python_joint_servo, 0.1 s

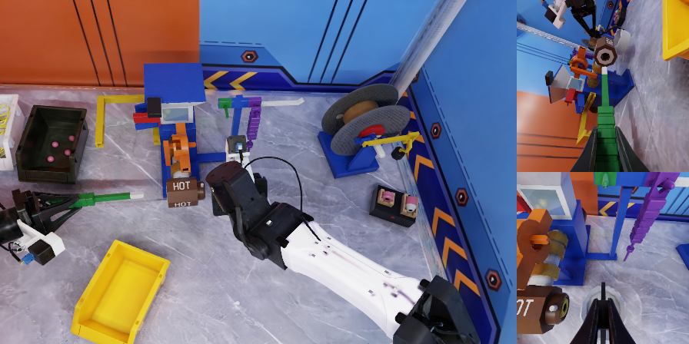R joints 41 93 66 -16 28 23, 386 -75 169, 80 6 -60, 9 -100 2, 12. L joints 16 101 39 27 78 103, 360 236 122, 43 -90 -12, -36 -5 -93, 20. Camera 6 2 847, 50 -16 -85, -9 -99 14
right.servo_j([0.717, 1.624, 1.160, -0.274, 0.494, 0.393])
right.gripper.move(0.012)
left.servo_j([0.281, 1.762, 0.686, 0.479, 1.370, 1.806])
left.gripper.move(0.020)

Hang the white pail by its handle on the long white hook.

right.servo_j([0.724, 1.619, 1.173, -0.269, 0.522, 0.383])
right.gripper.move(0.000)
left.gripper.move(0.007)
